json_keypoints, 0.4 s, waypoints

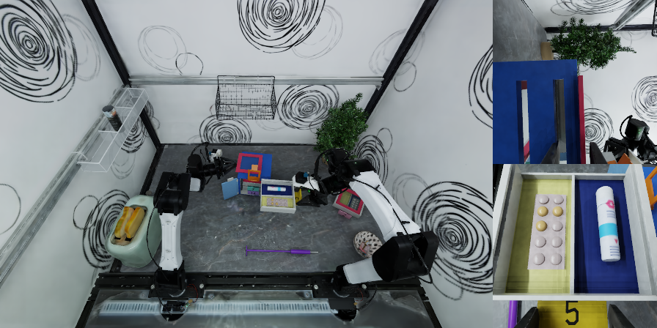R 261 -149 227, 5 68 -73, 100 -7 0, 56. L 496 108 138, 27 -96 1, -1 0 100, 22. Camera -126 52 888, 64 0 -77, 0 -100 1
{"right": {"points": [255.2, -230.5, 314.3, 222.9, -146.0, 226.8, 298.5, -151.5, 226.5]}, "left": {"points": [464.2, 223.8, 137.7, 495.7, 108.1, 159.6, 496.3, 108.0, 117.2]}}

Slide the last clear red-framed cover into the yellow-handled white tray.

{"right": {"points": [255.1, -230.5, 314.3, 230.1, -146.3, 227.0, 291.2, -150.7, 226.7]}, "left": {"points": [468.0, 218.4, 143.6, 497.8, 102.5, 166.4, 499.5, 102.3, 124.6]}}
